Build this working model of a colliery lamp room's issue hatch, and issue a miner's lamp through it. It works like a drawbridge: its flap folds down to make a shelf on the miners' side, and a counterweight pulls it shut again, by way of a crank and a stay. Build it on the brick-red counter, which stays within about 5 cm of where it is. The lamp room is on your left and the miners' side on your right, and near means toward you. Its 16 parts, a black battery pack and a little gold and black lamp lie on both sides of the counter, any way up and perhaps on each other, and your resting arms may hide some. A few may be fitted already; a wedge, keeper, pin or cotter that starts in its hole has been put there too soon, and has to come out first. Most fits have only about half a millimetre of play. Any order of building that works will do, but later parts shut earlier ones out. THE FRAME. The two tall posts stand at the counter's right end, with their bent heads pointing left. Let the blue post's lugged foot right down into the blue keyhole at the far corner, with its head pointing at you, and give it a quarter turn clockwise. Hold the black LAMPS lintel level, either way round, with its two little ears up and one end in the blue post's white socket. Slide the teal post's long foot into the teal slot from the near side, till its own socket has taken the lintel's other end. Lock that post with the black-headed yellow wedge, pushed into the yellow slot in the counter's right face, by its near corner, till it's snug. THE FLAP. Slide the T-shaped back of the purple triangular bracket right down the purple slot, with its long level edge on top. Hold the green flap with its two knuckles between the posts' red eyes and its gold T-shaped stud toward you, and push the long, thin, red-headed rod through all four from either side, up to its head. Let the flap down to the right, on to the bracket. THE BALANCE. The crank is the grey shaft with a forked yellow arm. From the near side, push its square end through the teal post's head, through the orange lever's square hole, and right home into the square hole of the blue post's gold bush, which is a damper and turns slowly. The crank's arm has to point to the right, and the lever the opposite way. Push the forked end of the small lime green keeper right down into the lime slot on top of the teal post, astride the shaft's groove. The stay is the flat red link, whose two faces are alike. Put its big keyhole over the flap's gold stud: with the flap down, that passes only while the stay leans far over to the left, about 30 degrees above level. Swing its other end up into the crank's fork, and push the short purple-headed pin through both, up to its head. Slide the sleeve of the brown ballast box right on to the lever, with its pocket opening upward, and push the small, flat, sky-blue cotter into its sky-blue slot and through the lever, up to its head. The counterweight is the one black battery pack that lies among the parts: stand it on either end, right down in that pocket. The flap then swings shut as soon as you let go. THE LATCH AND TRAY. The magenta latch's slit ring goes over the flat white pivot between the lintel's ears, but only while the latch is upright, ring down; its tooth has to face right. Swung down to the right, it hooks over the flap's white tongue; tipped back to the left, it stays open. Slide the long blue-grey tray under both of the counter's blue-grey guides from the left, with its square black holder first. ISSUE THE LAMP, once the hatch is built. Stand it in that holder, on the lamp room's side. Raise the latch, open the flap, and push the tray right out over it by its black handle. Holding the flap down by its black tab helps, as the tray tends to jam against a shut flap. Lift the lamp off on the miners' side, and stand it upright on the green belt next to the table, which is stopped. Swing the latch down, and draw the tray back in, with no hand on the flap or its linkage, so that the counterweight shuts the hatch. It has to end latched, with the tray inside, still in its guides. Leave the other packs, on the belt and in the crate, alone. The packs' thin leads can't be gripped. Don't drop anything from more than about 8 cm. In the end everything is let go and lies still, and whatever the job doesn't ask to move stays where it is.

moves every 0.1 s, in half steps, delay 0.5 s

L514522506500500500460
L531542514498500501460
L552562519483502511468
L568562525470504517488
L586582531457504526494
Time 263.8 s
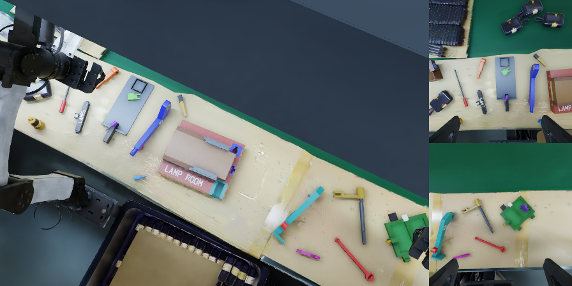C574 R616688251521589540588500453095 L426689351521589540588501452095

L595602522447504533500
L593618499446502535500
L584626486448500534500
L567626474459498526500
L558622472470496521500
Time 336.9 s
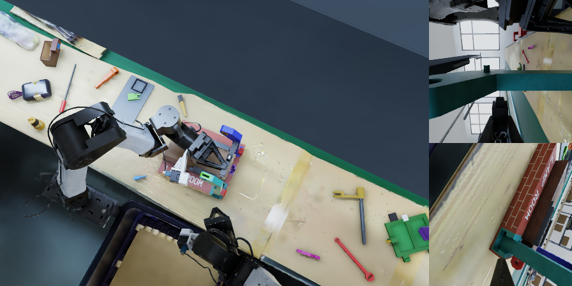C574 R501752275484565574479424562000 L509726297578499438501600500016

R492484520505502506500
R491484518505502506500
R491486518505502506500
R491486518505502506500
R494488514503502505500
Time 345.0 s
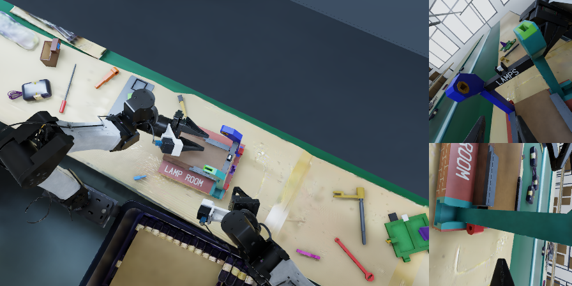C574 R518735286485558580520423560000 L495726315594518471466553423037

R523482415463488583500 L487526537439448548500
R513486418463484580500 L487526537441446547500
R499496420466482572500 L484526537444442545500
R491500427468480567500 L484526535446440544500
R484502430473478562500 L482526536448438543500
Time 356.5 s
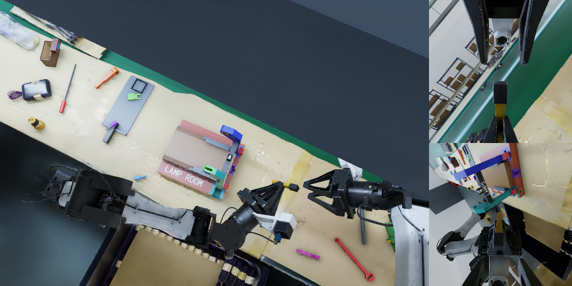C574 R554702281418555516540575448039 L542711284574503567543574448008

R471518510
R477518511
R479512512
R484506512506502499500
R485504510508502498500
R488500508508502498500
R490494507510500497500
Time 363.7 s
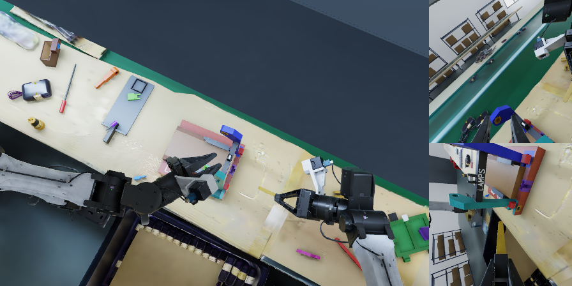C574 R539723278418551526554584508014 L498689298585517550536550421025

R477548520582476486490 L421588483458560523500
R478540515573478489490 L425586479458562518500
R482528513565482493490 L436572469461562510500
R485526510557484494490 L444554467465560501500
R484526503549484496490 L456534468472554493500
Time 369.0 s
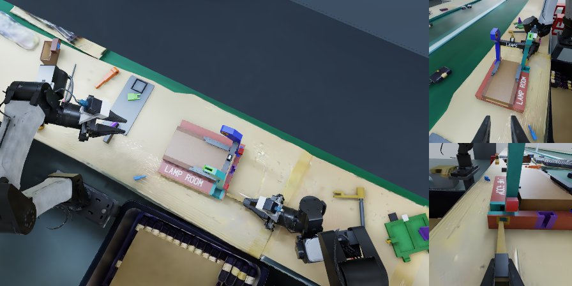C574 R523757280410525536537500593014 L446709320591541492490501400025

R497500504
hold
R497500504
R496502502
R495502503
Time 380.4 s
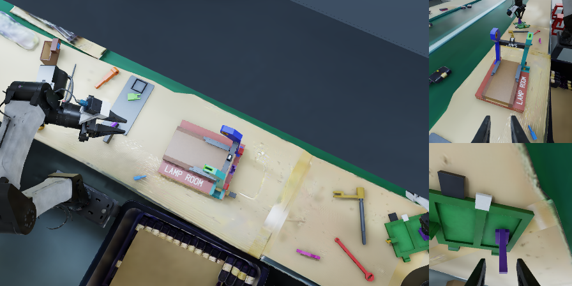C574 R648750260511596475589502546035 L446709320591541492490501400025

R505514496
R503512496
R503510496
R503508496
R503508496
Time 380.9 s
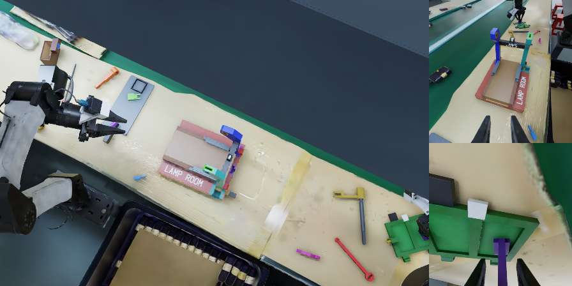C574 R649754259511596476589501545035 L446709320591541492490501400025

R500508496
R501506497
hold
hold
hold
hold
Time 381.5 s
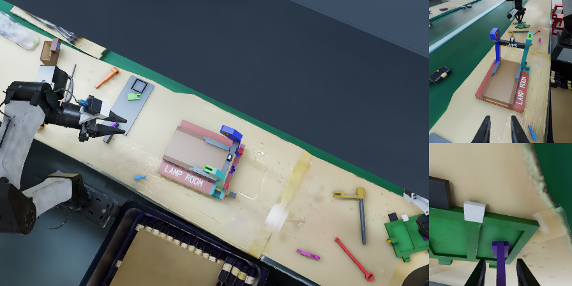C574 R649755259511596476589501545035 L446709320591541492490501400025

hold
R500498500500500500464
R500498500500500500464
R500498500500500500484
R500498500500500500493
R500498500500500500493
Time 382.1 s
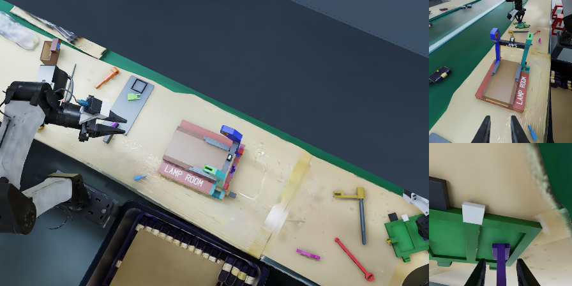C574 R649756259511596475589501545035 L446709320591541492490501400025

R500498500500500500493
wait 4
R500474500
R500448500
R489426505
R480416510
R446416513508496507493
R419412522517492516493
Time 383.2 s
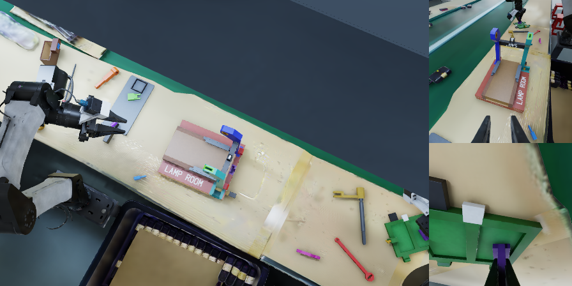C574 R649755259511596475589502545008 L446709320591541492490501400025

R376410538533484531493
R347416550546480544493
R322432556550476553493
R309446560552474557493
R305458566552476557493
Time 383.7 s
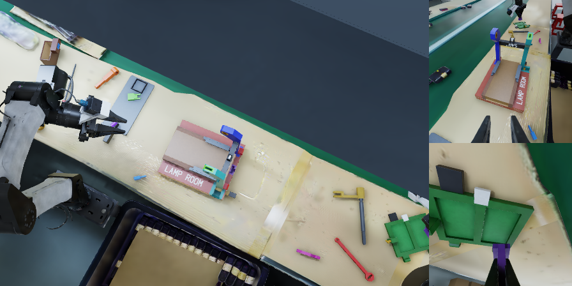C574 R646745260509596475589504545008 L446709320591541492490501400025

R304462569551478555493
R310464575554480552493
R311464579555482549493
R313466582556484551493
R316464583556486551493
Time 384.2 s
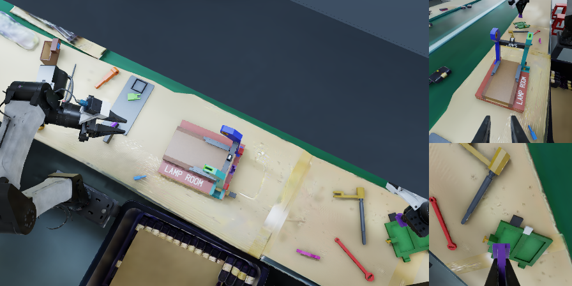C574 R617735268484599498580514558008 L446709320591541492490501400025

R318466584557488552493
R318466584557488552493
R325464583557486552493
R332462584558486554493
R350460580557486552493
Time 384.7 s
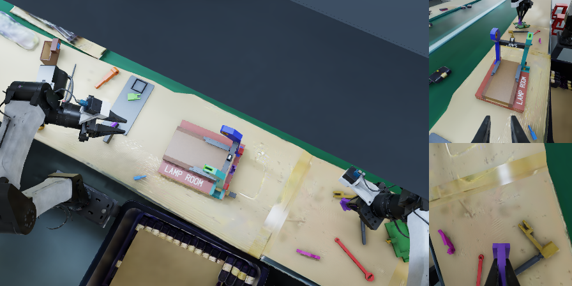C574 R582734278456588516565519573008 L446709320591541492490501400025

R362458576557486552493
R378460569553486550493
R386468562551486549493
R405470551545486542493
R418466542543486539493
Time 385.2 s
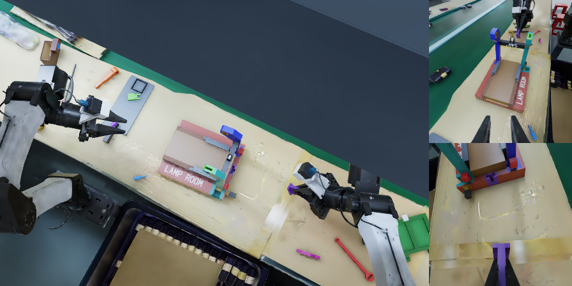C574 R550737288433569528553518583008 L446709320591541492490501400025

R437458535541486533493
R446458526539486530493
R455460517532486524493
R458464509528486522493
R459470507525488519493
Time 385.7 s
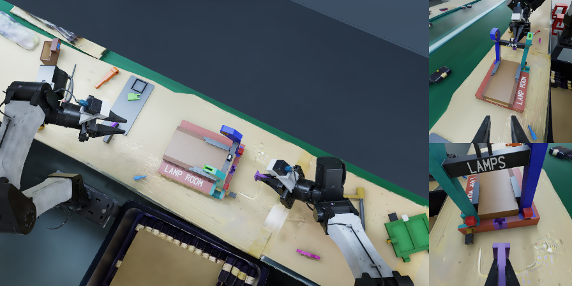C574 R531740296419546536546512588008 L446709320591541492490501400025

R455478504523488515493
R454488502519490511493
R456492501516490510493
R464496504515492508493
R470500506514494506493
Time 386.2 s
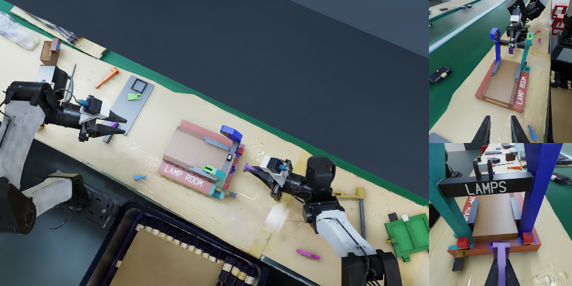C574 R525740301414533539543506590008 L446709320591541492490501400025

R478506506514496506493
R481510507516496506493
R486500507516496506493
R487488506515498504493
R489488501511498504493
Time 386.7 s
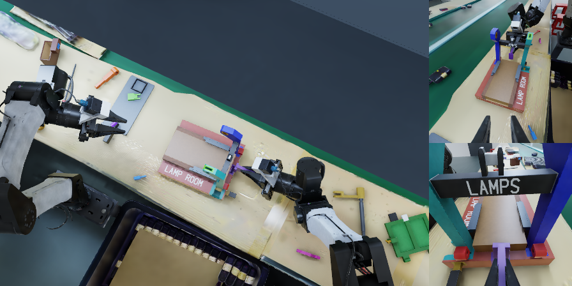C574 R520744301412530536540506592008 L446709320591541492490501400025

R489488501508498503493
R489488501508498503493
R488486499508498503493
R490488498508498503493
R493488499508498503493
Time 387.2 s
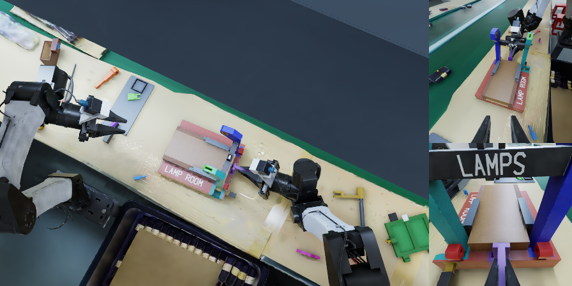C574 R519747302411528537539504592008 L446709320591541492490501400025

R497492499
hold
hold
hold
hold
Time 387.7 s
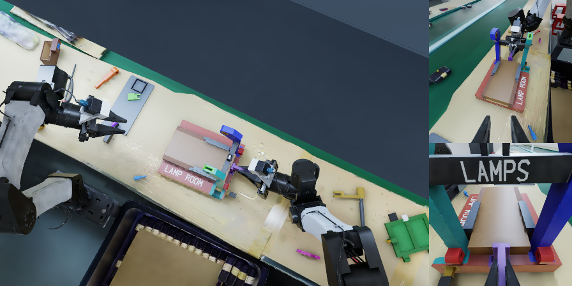C574 R518746302411526537539502592008 L446709320591541492490501400025

R500506496496498497493
R500508491496498495493
R500508491496498495493
R499506494
R500502496
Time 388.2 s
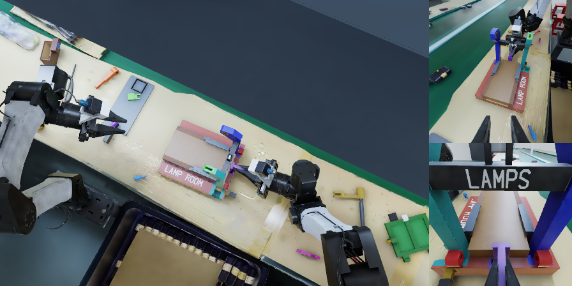C574 R518745302411525538539500592008 L446709320591541492490501400025

hold
hold
hold
hold
R499494498
R500492500
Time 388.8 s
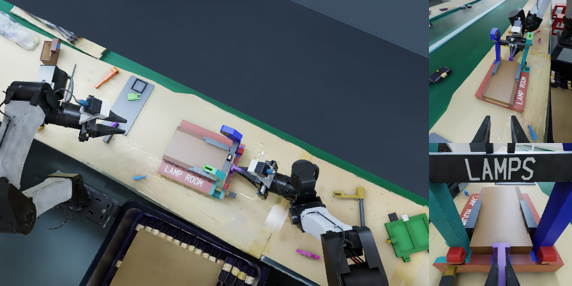C574 R518747301411527537539502592008 L446709320591541492490501400025

R500492500
R498492501
R500494500
R500494500
R498494501
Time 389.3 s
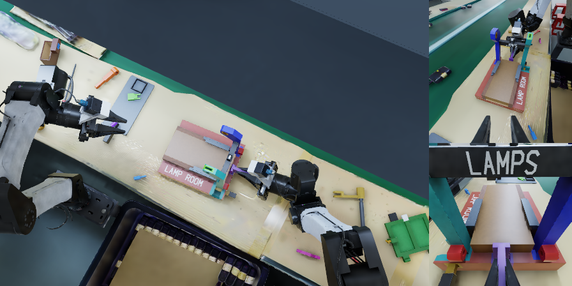C574 R518747301411528536538502592008 L446709320591541492490501400025

R498494501
R499496503
R501496502
R502496504
R502496504
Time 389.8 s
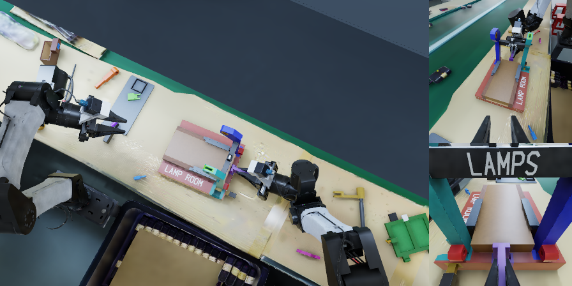C574 R518747301411528536538502592008 L446709320591541492490501400025

R502496504
R502496504
R501496502
R501496502
R501496502
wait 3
R504500503
R505502506501504502493
R504502505
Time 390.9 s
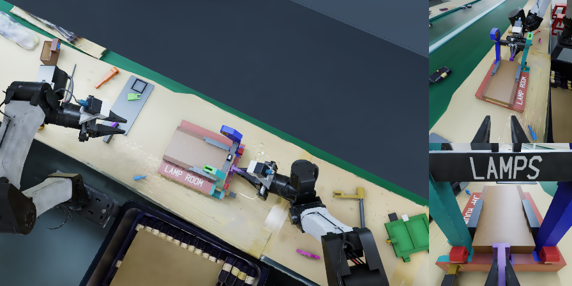C574 R517747301411528536538502593008 L446709320591541492490501400025

R501504502
R502508499
R502512499
R504514498
R504514498
R502516499
R502514499
R500514500
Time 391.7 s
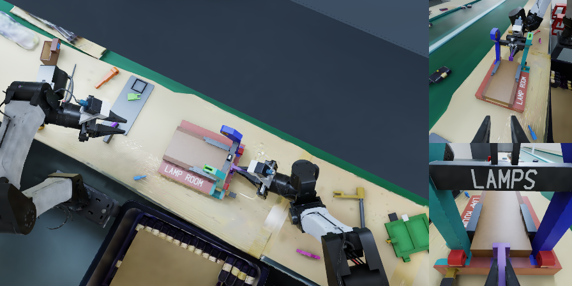C574 R517745301411526537538500592008 L446709320591541492490501400025

R499516498
R499520498
R501524497
R501526497
R500528496
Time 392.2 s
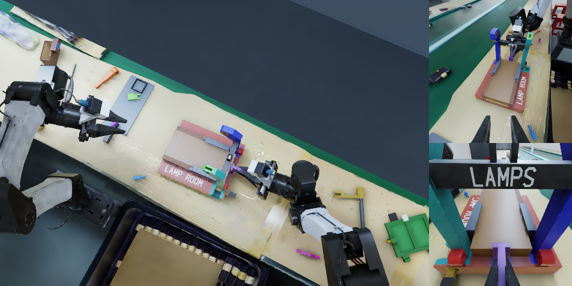C574 R517746301411526538539500592008 L446709320591541492490501400025

R498526496
R499524498
R499522498
R501520497
R501520497
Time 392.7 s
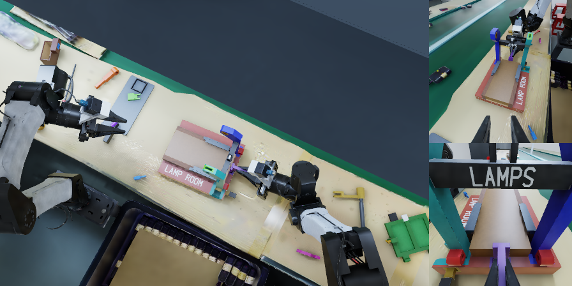C574 R517746301411526538539500592008 L446709320591541492490501400025

R501520497
R499516498
R499510498
R500506500
R500504500
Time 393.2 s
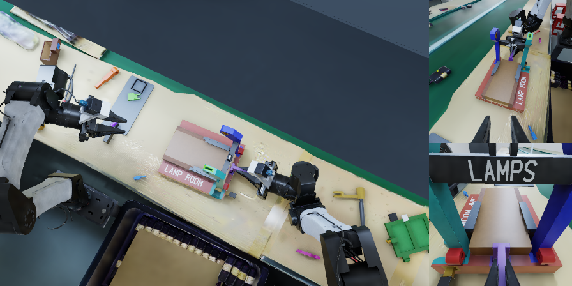C574 R517747301411526538539500592008 L446709320591541492490501400025

R500506500
R500504500
R500504500
R500504500
hold
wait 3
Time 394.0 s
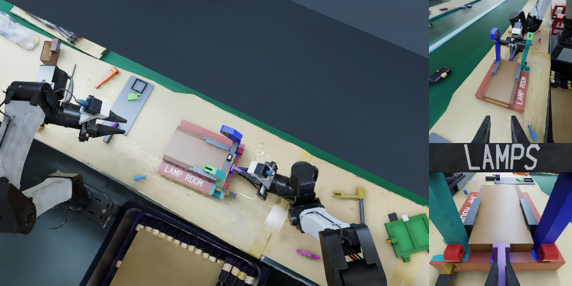C574 R518749301411526538539501592008 L446709320591541492490501400025

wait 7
R500504500
R500512500
R500518500
R502524499
R502526499
R502528499499500498493
R502528499
R502528499
R502526499
R499522498
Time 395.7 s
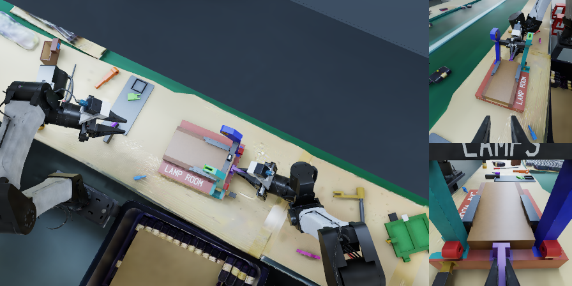C574 R518751301411527538539502592008 L446709320591541492490501400025

R499516498
R500516500
R502516499
R502514499
R499510498
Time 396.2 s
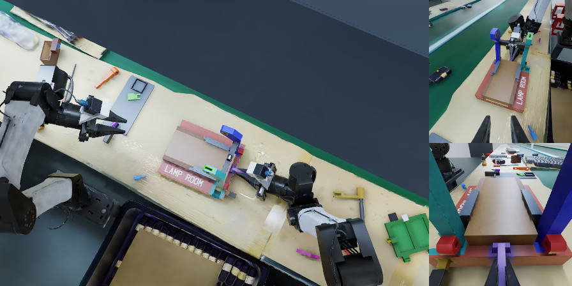C574 R518753301411527537539502592008 L446709320591541492490501400025

R499510498
R501510497
R502510499
R502510499
R502508499
R502508499
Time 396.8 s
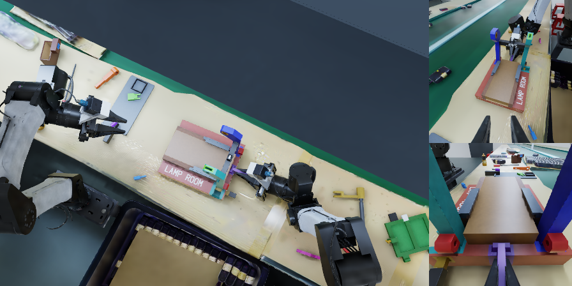C574 R518753301411527537539501592008 L446709320591541492490501400025

R502504499497500499516
R500500500500500500516
R500500500500500500513
R496484502506498504500
R507470501509496505500
R518466496509496505500
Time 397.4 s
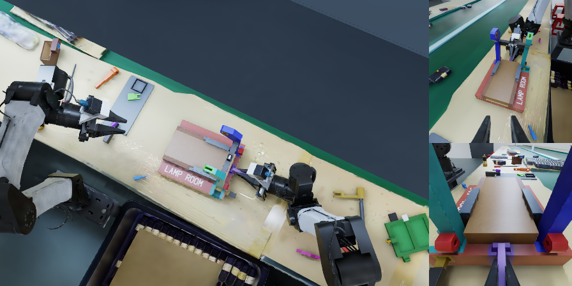C574 R518754301411526537539501592009 L446709320591541492490501400025

R531462485509496505500
R543456479509496505500
R554450474505498502500
R558444474504498503500
R557438476502500499500
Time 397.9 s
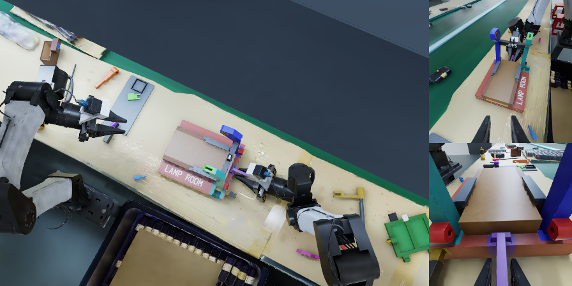C574 R519758301412530537540504591022 L446709320591541492490501400025

R555432480502500499500
R557432479498502496517
R560434477496504495517
R582434471487510491509
R600430467480516487500
